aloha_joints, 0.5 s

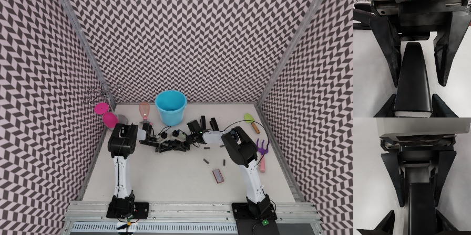R joints 34 130 80 -2 -44 -38, 355 80 28, -4 82 -57, 100 -1 -7, 54. L joints -6 127 66 -17 67 75, 361 111 14, -2 -93 -38, -100 1 4, 46. Camera -120 53 885, 64 2 -77, 1 -100 -2
[-0.097, 2.223, 1.157, -0.291, 1.174, 1.315, 0.50, 0.598, 2.261, 1.393, -0.043, -0.772, -0.655, 0.58]

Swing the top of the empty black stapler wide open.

[-0.096, 2.224, 1.157, -0.266, 1.160, 1.305, 0.50, 0.597, 2.213, 1.423, -0.037, -0.775, -0.650, 0.58]
